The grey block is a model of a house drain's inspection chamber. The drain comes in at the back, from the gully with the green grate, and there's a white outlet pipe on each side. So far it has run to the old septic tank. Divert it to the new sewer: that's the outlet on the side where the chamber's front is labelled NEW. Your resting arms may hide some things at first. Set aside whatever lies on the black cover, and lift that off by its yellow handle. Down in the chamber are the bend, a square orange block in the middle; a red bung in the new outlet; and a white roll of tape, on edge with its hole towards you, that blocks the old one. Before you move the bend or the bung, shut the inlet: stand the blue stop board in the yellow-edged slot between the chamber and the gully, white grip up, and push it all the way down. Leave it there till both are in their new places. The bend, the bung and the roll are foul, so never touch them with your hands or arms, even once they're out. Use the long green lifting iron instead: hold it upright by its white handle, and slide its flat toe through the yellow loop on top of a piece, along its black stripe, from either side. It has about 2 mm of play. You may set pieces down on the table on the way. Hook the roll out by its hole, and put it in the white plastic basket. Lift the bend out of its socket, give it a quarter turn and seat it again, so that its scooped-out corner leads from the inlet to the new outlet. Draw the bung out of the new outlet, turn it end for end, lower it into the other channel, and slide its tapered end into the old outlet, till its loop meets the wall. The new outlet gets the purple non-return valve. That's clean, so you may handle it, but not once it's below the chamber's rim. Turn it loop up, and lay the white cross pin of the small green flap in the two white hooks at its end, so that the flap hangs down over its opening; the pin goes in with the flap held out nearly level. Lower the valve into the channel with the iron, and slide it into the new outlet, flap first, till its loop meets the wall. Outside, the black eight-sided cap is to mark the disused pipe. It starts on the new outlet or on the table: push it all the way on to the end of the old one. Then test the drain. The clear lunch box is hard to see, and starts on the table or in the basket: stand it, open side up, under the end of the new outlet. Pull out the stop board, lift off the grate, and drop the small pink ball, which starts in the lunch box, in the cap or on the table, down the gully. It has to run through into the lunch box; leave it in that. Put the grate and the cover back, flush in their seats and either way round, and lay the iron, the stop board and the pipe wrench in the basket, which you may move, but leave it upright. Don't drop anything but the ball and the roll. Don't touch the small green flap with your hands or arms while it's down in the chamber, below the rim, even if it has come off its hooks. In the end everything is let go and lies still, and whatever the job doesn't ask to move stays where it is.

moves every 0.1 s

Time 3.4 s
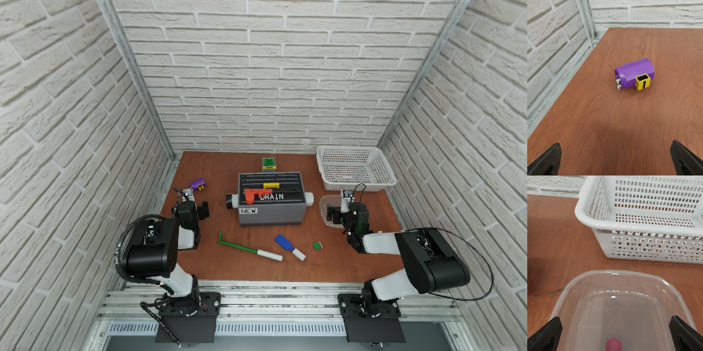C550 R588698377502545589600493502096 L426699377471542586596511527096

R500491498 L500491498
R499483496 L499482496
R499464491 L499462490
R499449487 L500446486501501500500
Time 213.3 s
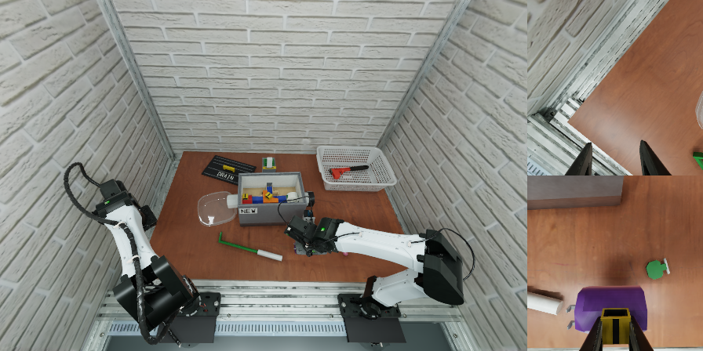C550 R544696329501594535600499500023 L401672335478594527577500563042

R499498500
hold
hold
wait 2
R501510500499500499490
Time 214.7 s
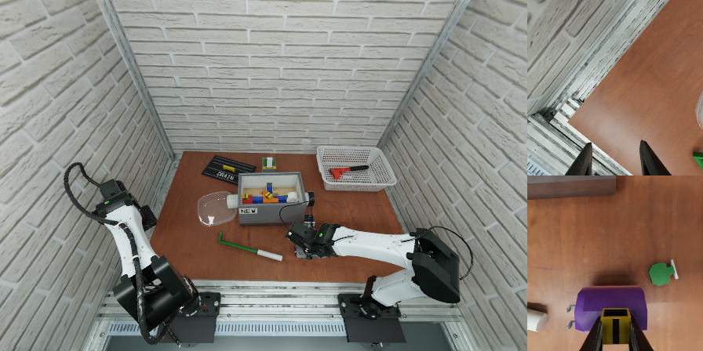C550 R546704330501593535600500499023 L401672335478594527577500563042

R494505504
R495504503
R496503502
R496503502
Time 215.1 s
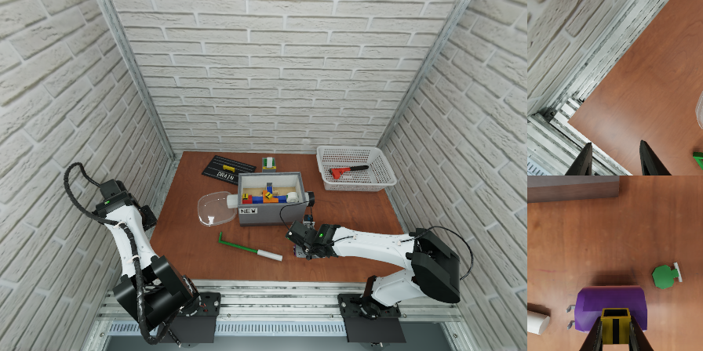C550 R545705330499593536600501499023 L401672335478594527577500563042

R497504501
R497503501
R498503500
R499502500
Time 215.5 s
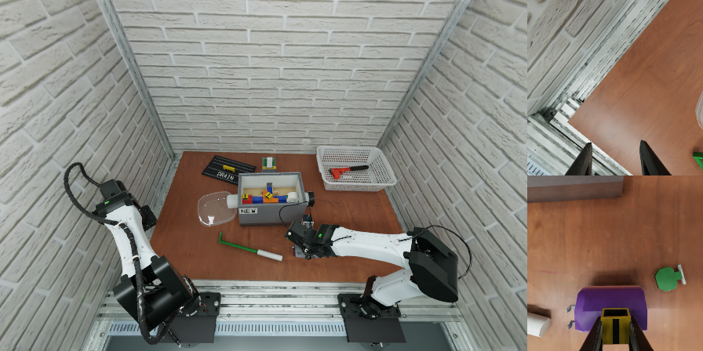C550 R545706330499593536600501500023 L401672335478594527577500563042

hold
hold
hold
hold
R500500499499500499521
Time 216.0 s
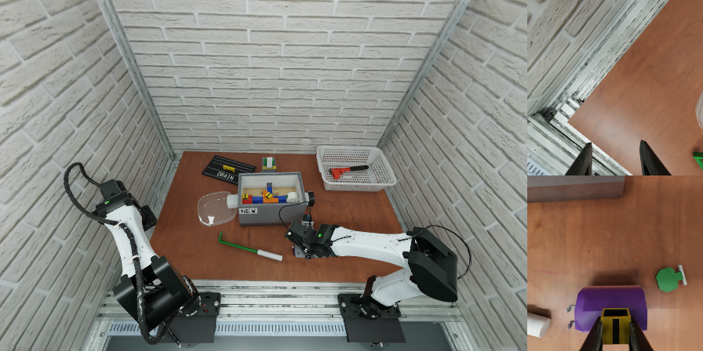C550 R545706330499593537600501500025 L401672335478594527577500563042

R500500499500500500521
R500500500500500500515
hold
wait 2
R499485498 L506502508499504499500
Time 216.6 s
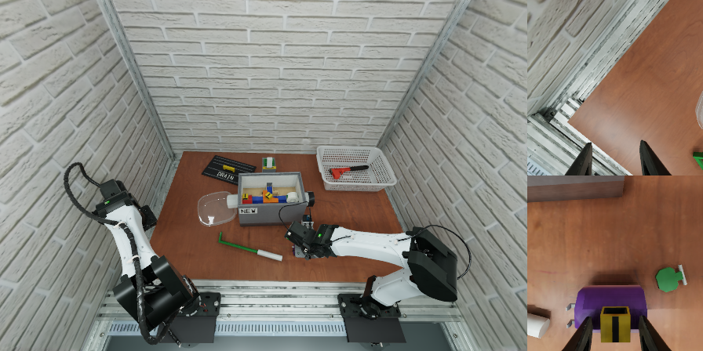C550 R545706330499593536600501500042 L401672335478594527578500563042

R498471496 L512503517498508498500
R499455495 L524501531496516497500
R501445494501501502500 L531497542495521496500
R511452499500501503500 L540488553498526498496
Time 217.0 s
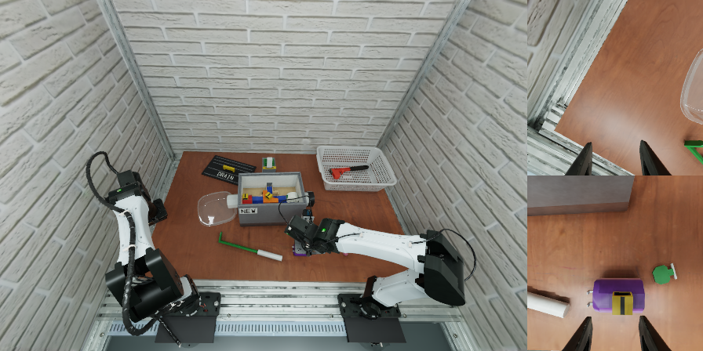C550 R543694330496593538600504501042 L410673345486596526588500548042

R520463503498502502500 L546483557500528499500
R527474507497502502500 L555482555501529499500
R527477510498501503500 L560482552502529499500
R524476511500499504500 L565484545502528499500
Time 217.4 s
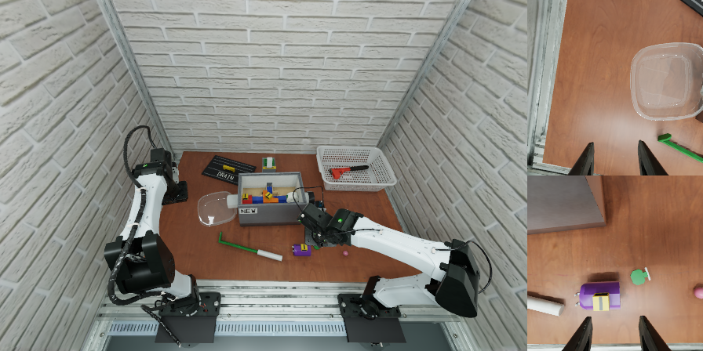C550 R552686334498593538600504495042 L428668363496595531599499516039

R522474511501497505500 L568485539501528499500
R522474510502497505500 L571486533501527499500
R521474509503497505500 L573487529501527499500
R522474507503496505500 L575489522501526500500
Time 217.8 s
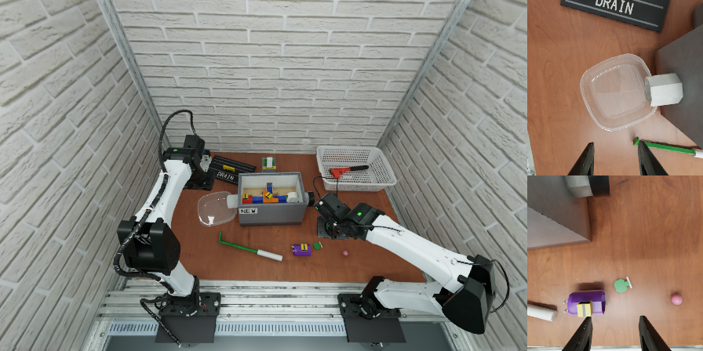C550 R561680339496591541600507493042 L453664374506594533599499485039

R522473507504496505500 L577490517501526500500
R523473505505496505500 L578493509501525500500
R522473504506496505500 L578494504501524500500
R522473502507496504500 L577496498500524500500
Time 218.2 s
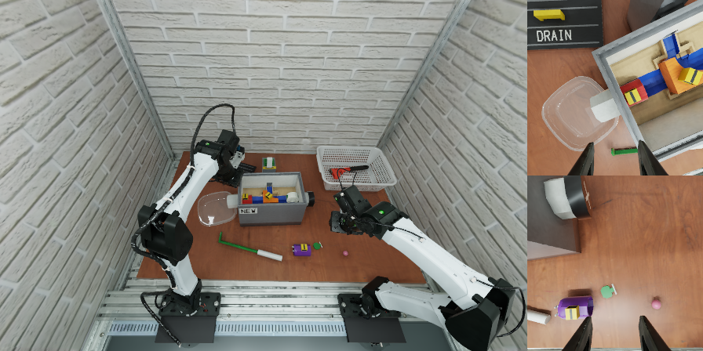C550 R571674341495589545599510492042 L480661376515594531591500458039

R522473501507496503500 L578497495500524500500
R522473500508496503500 L577500488500523500500
R522473499508496502500 L577503483500523500500
R521474496509496501500 L575506476500522500500
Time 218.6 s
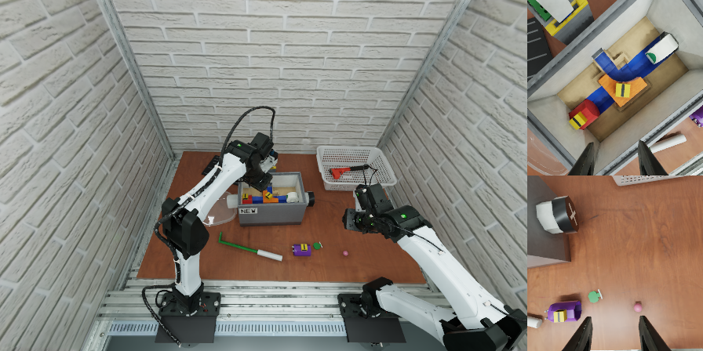C550 R581668341496586551599510491042 L506661371522594527577501436039

R521474495509496500500 L574508474500522500500
R520474494510496500500 L571512470499522501500
R520474494511496499500 L570515468499521501500
R519473493512496498500 L569519465500521500500
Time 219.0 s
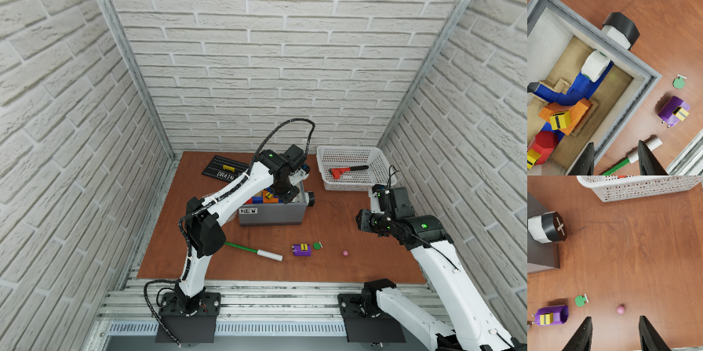C550 R591663339500581558599508489042 L530665360527594521559501419039

R518472493513496497500 L570521464501520499500
R517472492513496495500 L563525465500518500500
R516472492513496494500 L558528468500516500500
R512477495511496495500 L542535472499513502500
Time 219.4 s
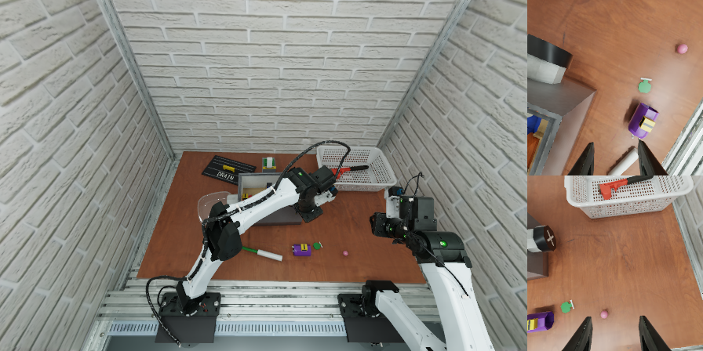C550 R600657335507574567599502487042 L548674345528595514541501409039

R509482498508497495500 L531540475497511504500
R502486501506496498500 L523539481497508504500
R497487502505496500500 L519541484497507505500
R495488503505496501500 L515548484497506506500
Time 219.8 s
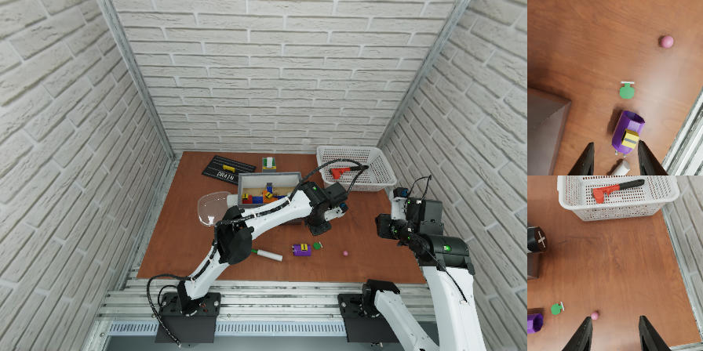C550 R602656334510573568599498487042 L555684338524597509533501406039

R494488503505496501500 L513553483496506506500
R494487503506497502500 L510545488497505505500
R494487503506497502500 L510534494498504502500
R495488503505498502500 L510518500
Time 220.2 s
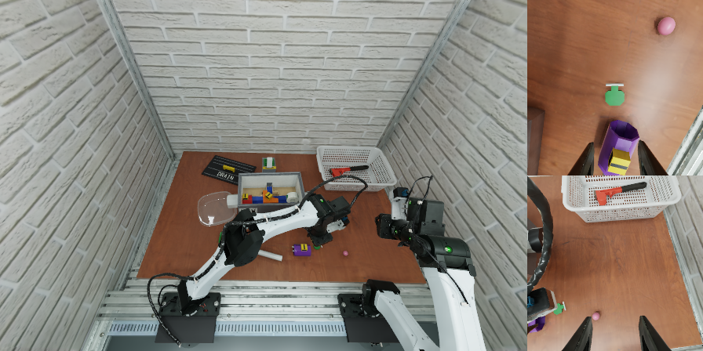C550 R602655334509572569599499489042 L557696334519598506529500404039

R497491503504498501500 L509510502500501498500
R498495503 L507508502
R499498503 L506508501
R500498503 L504509500
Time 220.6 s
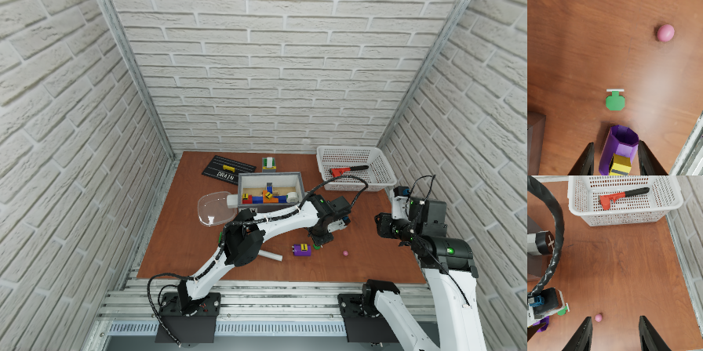C550 R601653334507570571600500490042 L559696334521598507529500404039

R501499502 L503509500
L503509500
L503509500
L502508499
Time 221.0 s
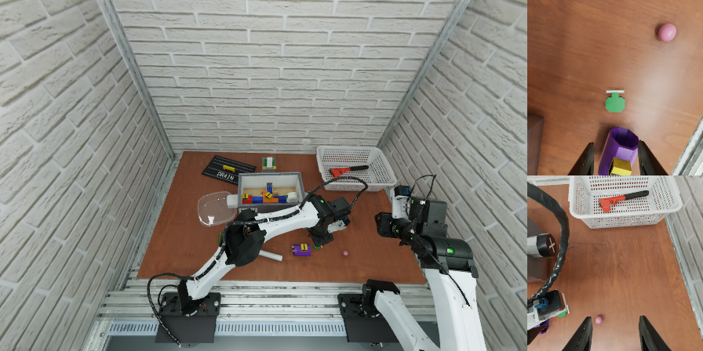C550 R601653335507569572600500490042 L559697334520598506529500404039

L502504500
L502500500
L502498500
L501498501
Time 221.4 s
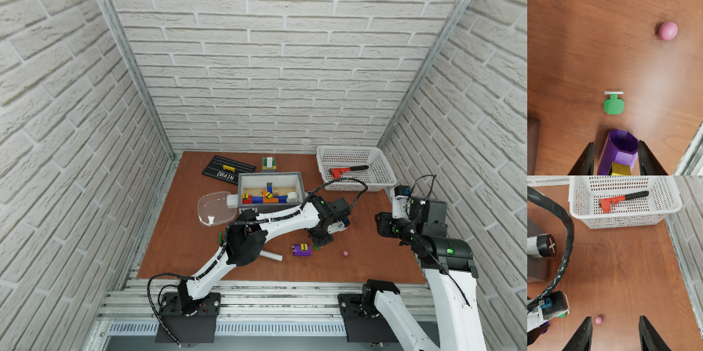C550 R601653335507569572600500490042 L559698334520598505528499404039

L501498501
L501498501
L501498501
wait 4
L499508501
L499516502500499500500
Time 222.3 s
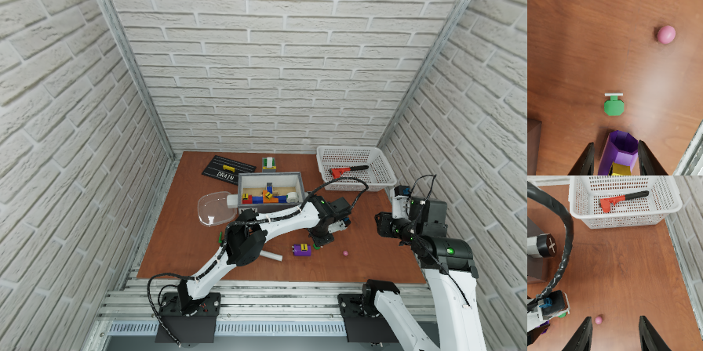C550 R601653335507569572600500490042 L560698335522597506528500404039

L500525504
L498533505500497500500
L499530505
L500525504
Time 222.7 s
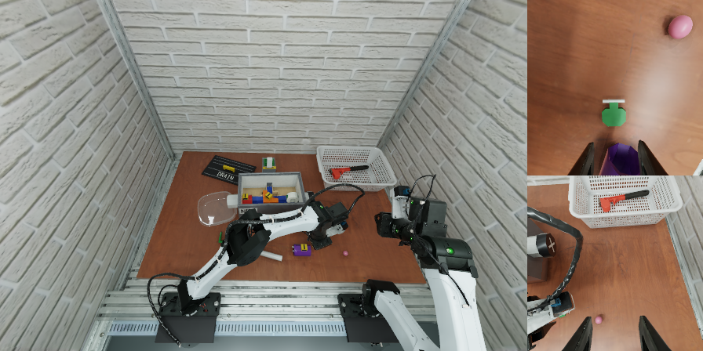C550 R601653335507570572600500490042 L560706334521598506528499404039

L501515504
L500508504
L499509501
L498512499500499500500
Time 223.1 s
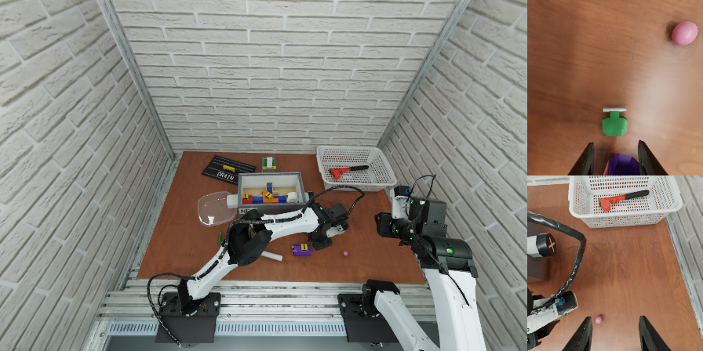C550 R601653335507570571600500490042 L561707335523597507528500404039

L497515499
L496517500
L498516501
L498517500
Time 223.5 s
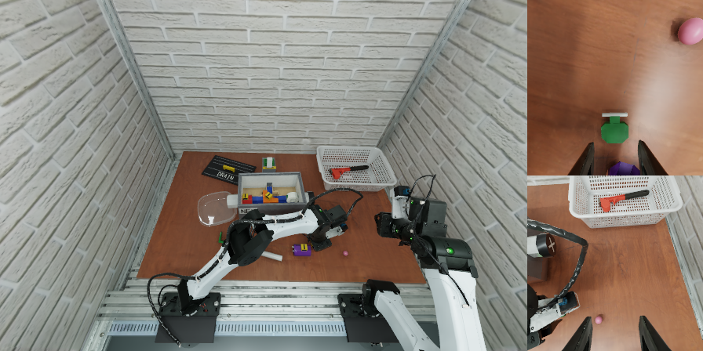C550 R601653335507570571600500490042 L562710335523597507528500404039

L497518500
L496519500
L497517501
L497516500
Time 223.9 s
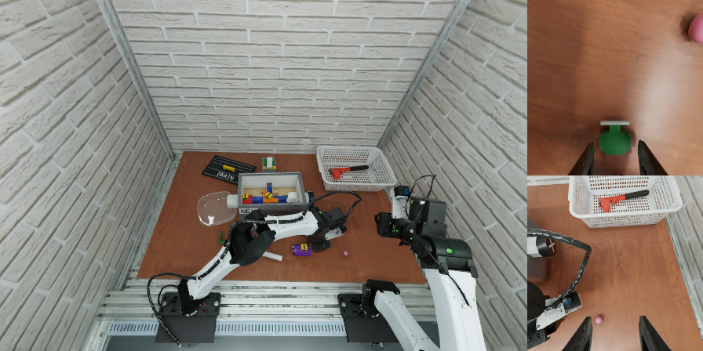C550 R601653335507570571600500490042 L562714335523597507528500404039

L496512500
L495509500
L495508500
L495507500
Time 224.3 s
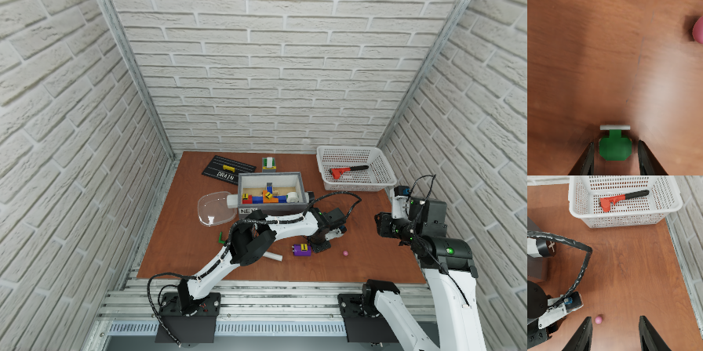C550 R601653335507570571600500490042 L562715335524597507528500404039

L495507500
L495506500
L497504500
L499502500
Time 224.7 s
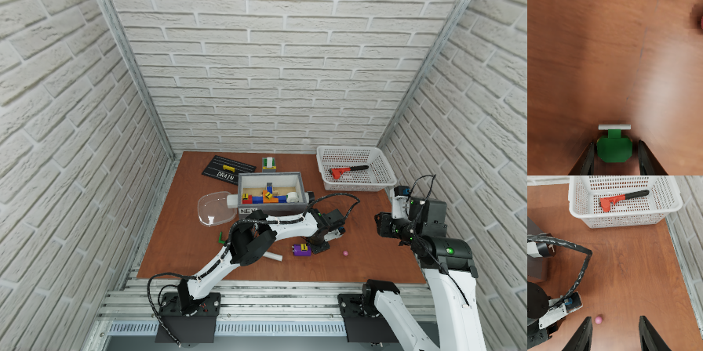C550 R601653335507570571600500490042 L561716335523597506529499404039

hold
hold
L499501500500500500483
L499501500500500500483
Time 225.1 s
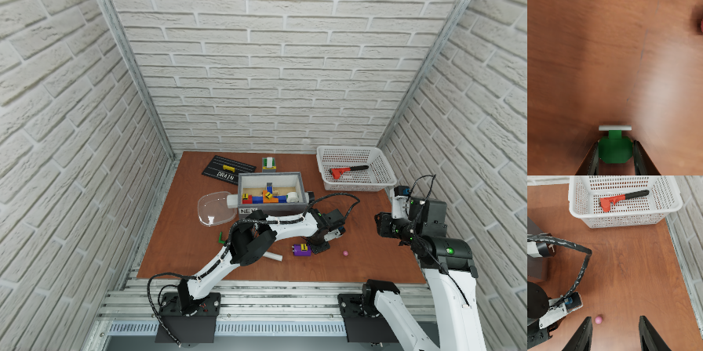C550 R601653335507570571600500490043 L561716335523597506529499404029

L498501500500500501491
L498501500500500501495
L498501500500500501495
L498501500500500501495
L498501499500500501505
L498501499
L498501500
L498501500
L498501499
L498501499
L498501499
hold
L498501499
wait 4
L499478500500500499500
L500455501501500497500
L498440501502501496500
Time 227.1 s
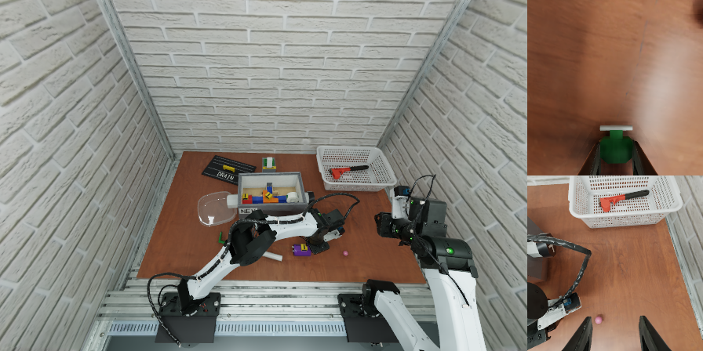C550 R601653335507570571600500490043 L559716334520598505529499404028

L499425503503501494500
L500422506504502492500
L498425507505502491500
L493434506504504491500
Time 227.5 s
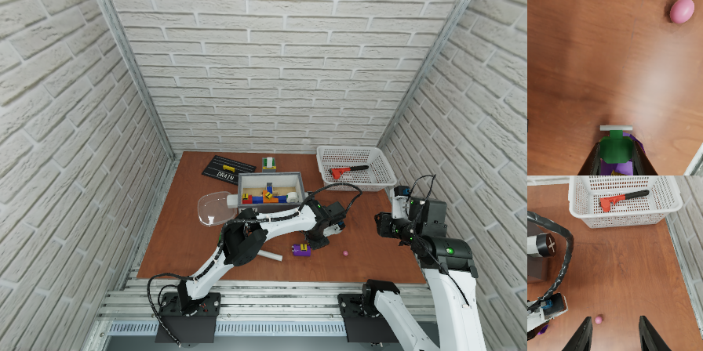C550 R601653335507570571600500490043 L556702334519598505529499404028

L491441504504505492500
L489444502504506492500
L488446499504507492500
L485449498504508492500
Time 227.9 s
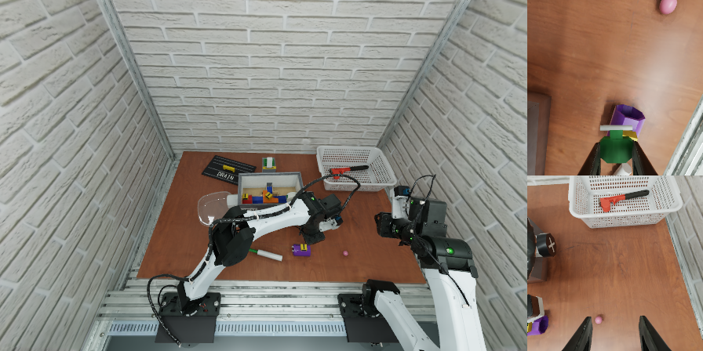C550 R601653335507570571600500490043 L550692334520598505525500403028

L484452497504509491500
L485458498504510490500
L487463499505511489500
L487474499504512490500
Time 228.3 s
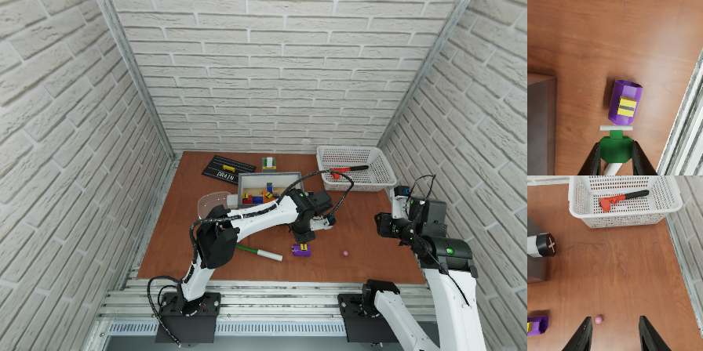C550 R601653335507570571600500490043 L540687332520598504517501402028

L488482498504512491500
L489489498504512492500
L491493498503511492500
L494495498503511491500
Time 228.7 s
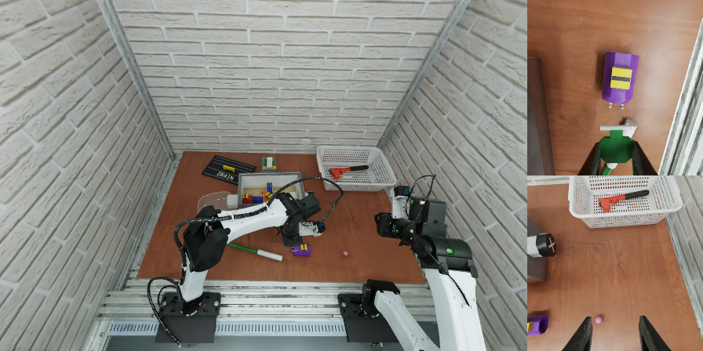C550 R601653335507570571600500490043 L531692329517599501508499400028

L496495499503511490500
L502502500503509491500
L508508501503507491500
L515508504503505491500
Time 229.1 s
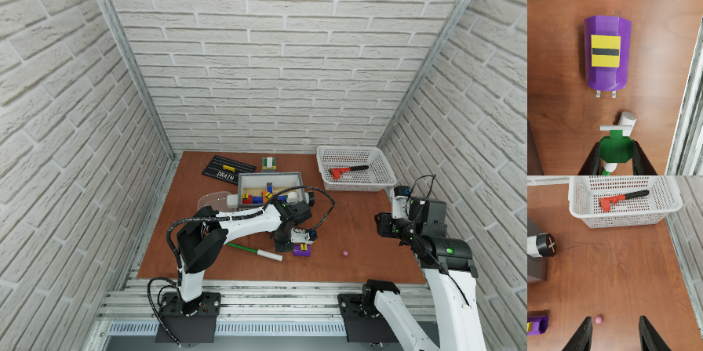C550 R601653335507570571600500490043 L525700326514599498502498400028

L518506506502503491500
L521497508503502490500
L519494507502502491500
L516492506502502492500
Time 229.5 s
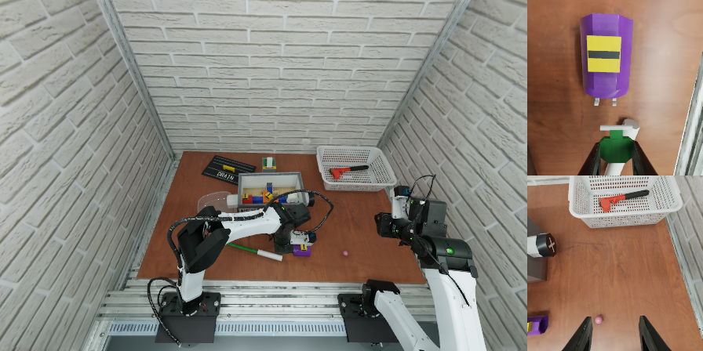C550 R601653335507570571600500490043 L526702327516599499500499400028

L516491505501502493500
L515491505501502493500
L514491505501501493500
L513490505501501494500
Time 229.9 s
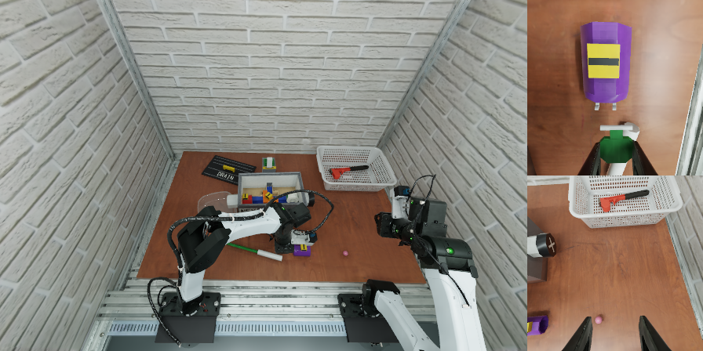C550 R601653335507570571600500490043 L527702327518598498499499400028

L511491505501501495500
L509492504501501496500
L506495503
L502498501
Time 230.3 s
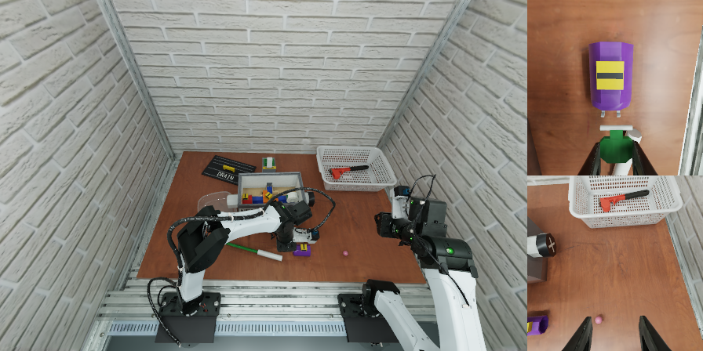C550 R601653335507570571600500490043 L529700328522598499499499400028

hold
hold
L501506502500499502500
L502513504498499504500
L500516504498499504500
